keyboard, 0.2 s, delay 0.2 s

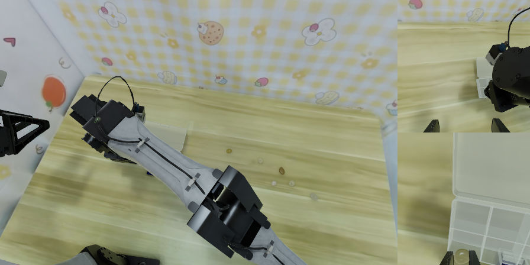R -210 570 202, -16 98 11, 98 17 -11, 15. L -341 363 198, 40 72 58, 91 -22 -35, 49. Camera 615, -5 91 42, 100 6 0

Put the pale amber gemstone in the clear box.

R> d7 r14 s1 z14 L> x1
